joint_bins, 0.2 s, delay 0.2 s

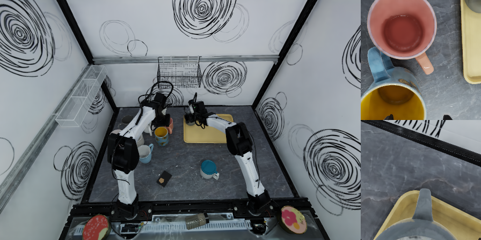R joints 24 142 113 -11 0 0, 597 -29 69, 69 32 -64, 43 -90 0, 95. L joints -19 112 104 -61 3 -14, 430 148 173, 32 -18 -93, -12 -98 15, 40. Camera -131 69 875, 65 -2 -76, -3 -100 0

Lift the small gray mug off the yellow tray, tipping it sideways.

128 128 128 128 129 129 255 128 128 128 128 128 128 107
